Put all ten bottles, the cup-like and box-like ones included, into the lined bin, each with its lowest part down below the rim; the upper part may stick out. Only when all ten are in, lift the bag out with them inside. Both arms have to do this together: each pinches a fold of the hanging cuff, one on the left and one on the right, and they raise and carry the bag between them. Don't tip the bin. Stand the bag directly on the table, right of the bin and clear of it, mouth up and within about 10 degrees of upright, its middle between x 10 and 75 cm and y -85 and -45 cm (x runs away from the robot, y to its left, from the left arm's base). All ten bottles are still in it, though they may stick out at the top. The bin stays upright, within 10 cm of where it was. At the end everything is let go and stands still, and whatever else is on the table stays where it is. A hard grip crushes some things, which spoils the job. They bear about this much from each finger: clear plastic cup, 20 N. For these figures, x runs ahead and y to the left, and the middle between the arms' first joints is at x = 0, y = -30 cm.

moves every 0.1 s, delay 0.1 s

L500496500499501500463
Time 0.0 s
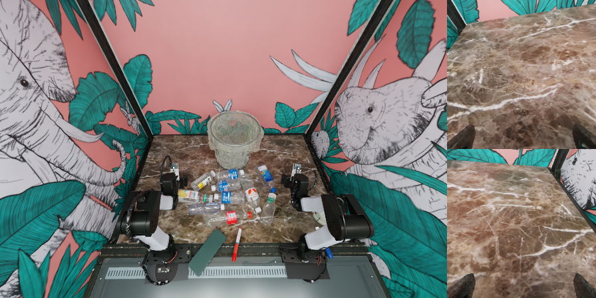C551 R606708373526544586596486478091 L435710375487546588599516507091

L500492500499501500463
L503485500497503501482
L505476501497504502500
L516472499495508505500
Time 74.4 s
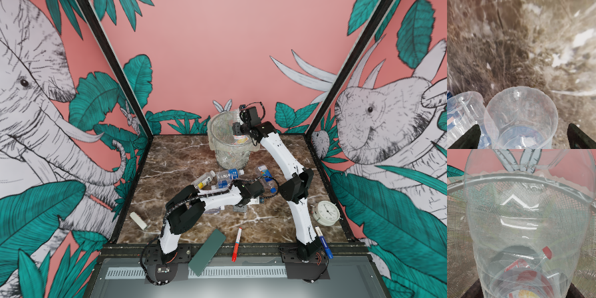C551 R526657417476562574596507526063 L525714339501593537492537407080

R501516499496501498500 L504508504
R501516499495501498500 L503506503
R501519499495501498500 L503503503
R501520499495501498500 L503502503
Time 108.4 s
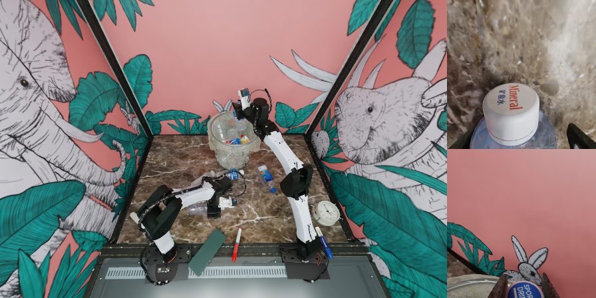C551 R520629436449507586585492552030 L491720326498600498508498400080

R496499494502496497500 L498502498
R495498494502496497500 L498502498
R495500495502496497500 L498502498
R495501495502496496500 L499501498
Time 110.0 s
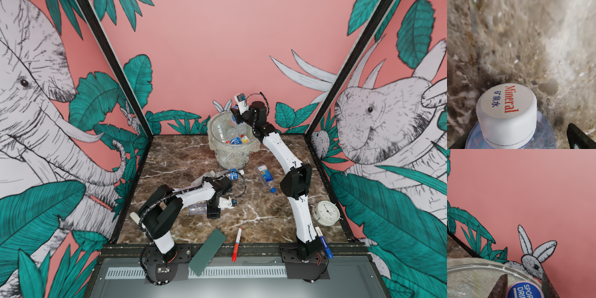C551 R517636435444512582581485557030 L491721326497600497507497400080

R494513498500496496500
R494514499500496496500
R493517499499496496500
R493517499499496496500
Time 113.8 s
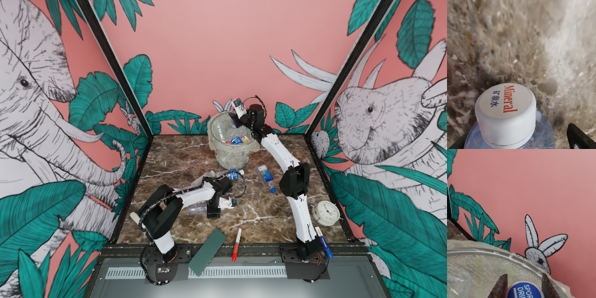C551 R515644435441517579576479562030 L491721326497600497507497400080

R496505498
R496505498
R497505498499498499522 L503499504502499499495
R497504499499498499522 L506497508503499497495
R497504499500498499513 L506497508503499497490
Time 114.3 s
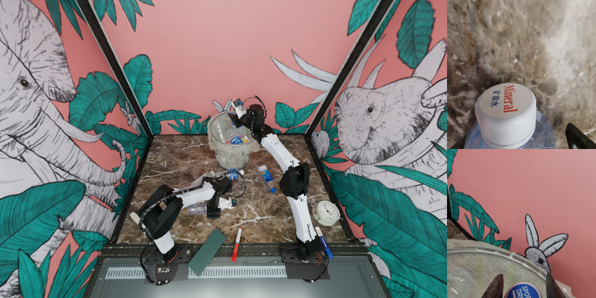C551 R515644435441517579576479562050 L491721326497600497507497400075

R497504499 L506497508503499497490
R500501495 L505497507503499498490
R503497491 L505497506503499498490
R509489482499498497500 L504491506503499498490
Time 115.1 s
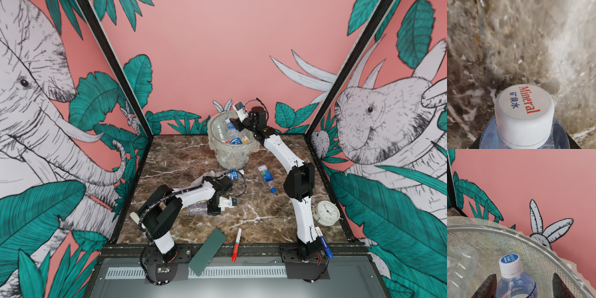C551 R519647430440525576574479564050 L491719327498600499507499400053

R521469460502494494500 L505458509506498494495
R520485459499494492500 L505454511507497494495
R520496460497494491500 L505454512508497493495
R521493460498494492500 L506452516510497492505
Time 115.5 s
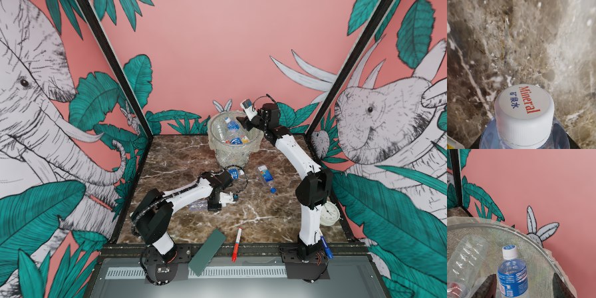C551 R528638419439527574570475567050 L494707329504600504507504400053

R521490460499493492500 L506452518510496492500
R520490458499493492500 L507450521511496491500
R514491466499494494500 L505460517509496492500
R513496465499494493500 L504459518510496492500
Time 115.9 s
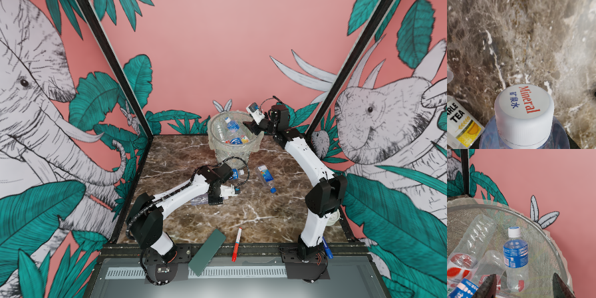C551 R534636411438532572566472569050 L496696333509599511509511401053

R514500463498493492500 L505457520510495491500
R519504459497493491500 L507450525512495489500
R515499466498494493500 L507457522511496490500
R514501464499494493500 L506456521512496490500
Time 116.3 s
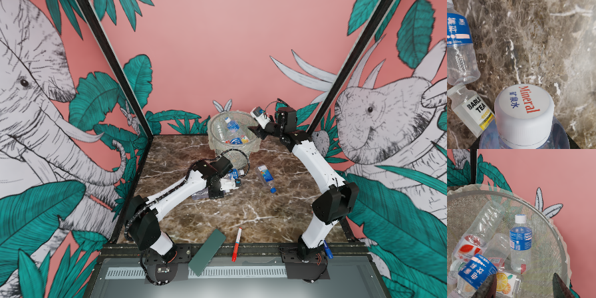C551 R540637403438537569562469572050 L498687338514597518512517402053

R513506462498493492500 L506454521512496490500
R516512458497493491500 L508447526514495488500
R512507467498494493500 L507455522512496489500
R510510467498493493500 L506456522512496490500
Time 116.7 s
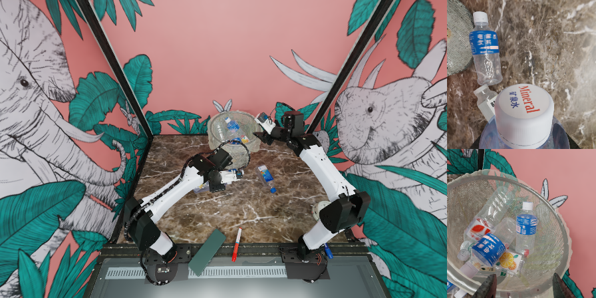C551 R545638394439543567557465574050 L500677344520594527516524404053

R508517467498493492500 L506455523512495490500
R510525463497493490500 L509448528514495488500
R508518470497494492500 L507458524512496490500
R505518472498494492500 L508462524511496490500
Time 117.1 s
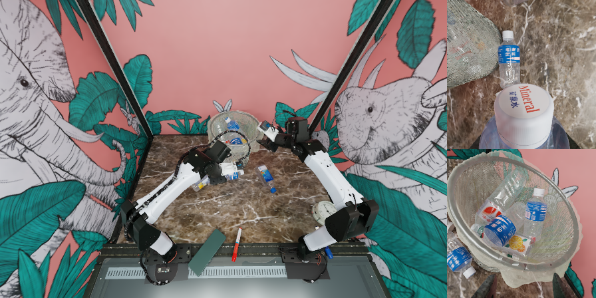C551 R548644387440549563551463577050 L502665349527589536520531407053

R503523472499493491500 L509461526512495490500
R502532468498493489500 L511452530514495488500
R502523475498495491500 L508458526512495489500
R498521477499495490500 L508456527513495489500
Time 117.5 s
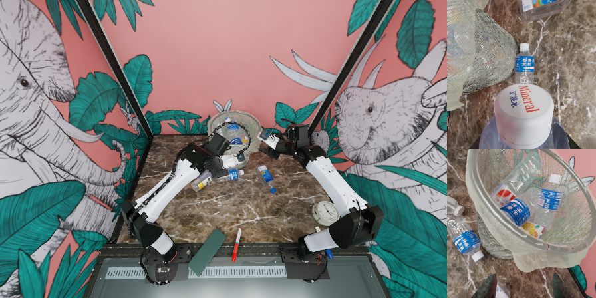C551 R550651381441555560545460580050 L505657354531585543524537410053

R493524476500495489500 L510455529513495488500
R491532471499495487500 L512449532515495487500
R494523477499496490500 L509456527513496488500
R492519482501497489500 L509454527514496488500
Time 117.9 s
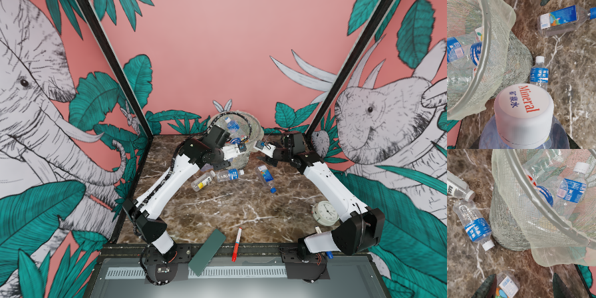C551 R548660375444561556537458583050 L507647360535579550529542414053

R489520482501497488500 L510451530515495487500
R484526477500496487500 L512444535517495485500
R490520482501497489500 L509452529515495486500
R490518486502498489500 L509451530516495485500
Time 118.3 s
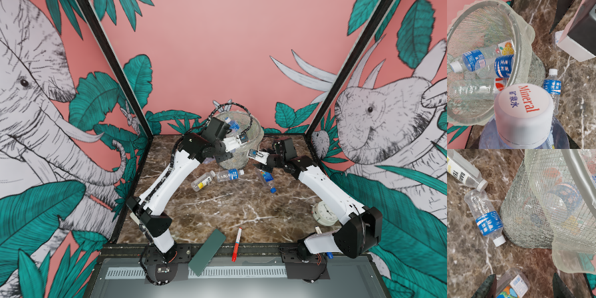C551 R543667369449567553529455585050 L510639366539572557534547418053

R487517488502499488500 L511449532517495485500
R480522485502498487500 L514441538519495483500
R486520488501498489500 L511447532517495485500
R487526493500499488500 L511449533517495484500
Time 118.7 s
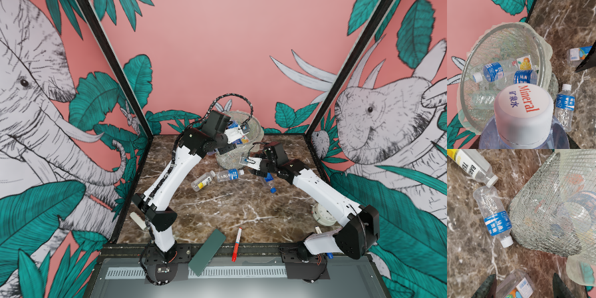C551 R535671365454571553520450584050 L513629375543562566541552425053

R484528495499500487500 L512450536517495482500
R476530494500498485500 L515446543519495480500
R482520495500499489500 L511452534517495483500
R482515500501500489500 L512455534516496482500
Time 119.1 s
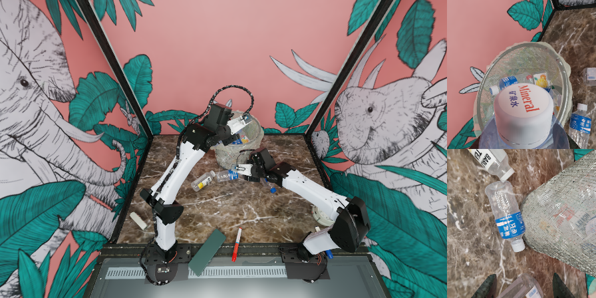C551 R529680362461577550511450586050 L517625383545554571547553430053

R477511504503500489500 L513456536516495481500
R474514503502499488500 L513454538517495480500
R471522500500498486500 L513463540515494480500
R473523502500499485500 L512469537513494480500
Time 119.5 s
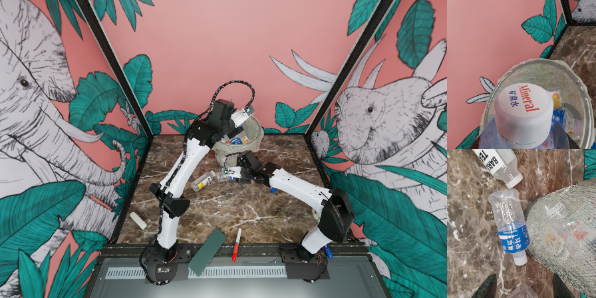C551 R520685364467579551504447585050 L521623392547545576554553435053

R477520503500499485500 L509469534512494480500
R479520503500499485500 L506473530510493481500
R483519503500499485500 L502475526508492482500
R486518503499499485500 L500476522507492483500
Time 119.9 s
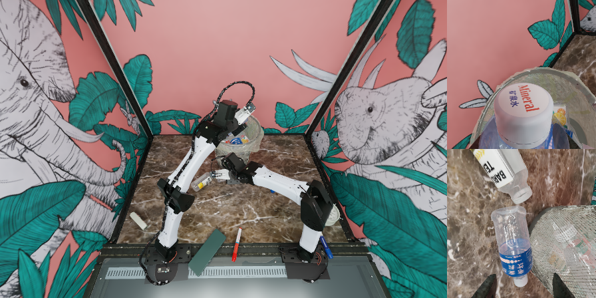C551 R509691366475582551495446584050 L525627400547541578562548438053

R491516501499499487500 L499477519507493485500
R496514501498498487500 L497480518506493487500
R500511501498498488500 L497483516505494489500
R501510502498497489500 L496486515504494490500
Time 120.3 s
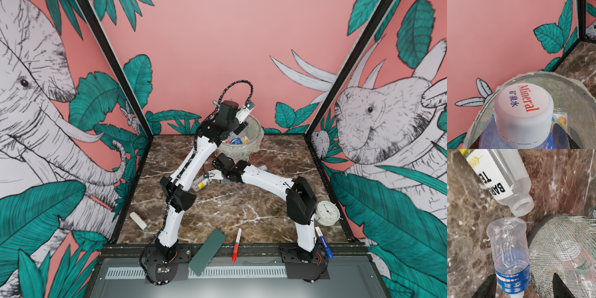C551 R503695369481583552491446584050 L526628404545540580568542440053

R502511500497497489500 L496486514504495491500
R503511498497497489500 L496483513504495491500
R504509497497498491500 L496479511506496492500
R507510495497498491500 L495479510506496492500
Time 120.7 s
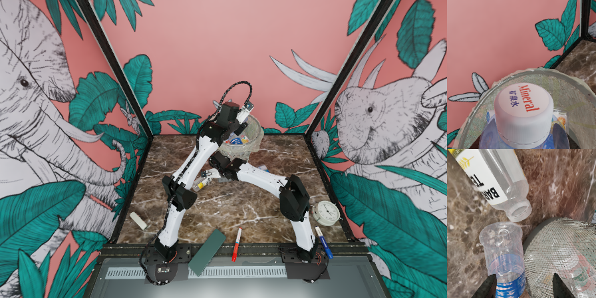C551 R501696371484584551487447584050 L526632406544542580571538441053

R507511496496497491500 L494480508505496492500
R507512497496497491500 L494482509505496492500
R507510496497498492500 L494482508505496493500
R508509495497498493500 L495481508506497494500
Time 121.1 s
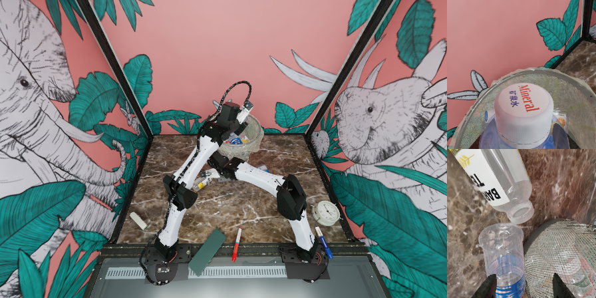C551 R501698372486585550485448584050 L526633406543543580573536442053

R508506495497498493500 L495476507507497494500
R508506495497499494500 L496476507507497494500
R508506495497499494500 L496476507507498494500
R508506495497499494500 L496476507507498494500
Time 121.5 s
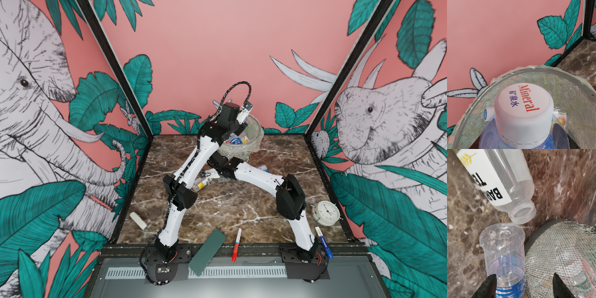C551 R501698372487586550484449584050 L525634407542543580573535442053

R508506495498499494500 L496475507507498494500
R507506495498499494500 L496475507507498493500
R508506495498499494500 L496474507508498493500
R508506495498499494500 L496474506508498494500
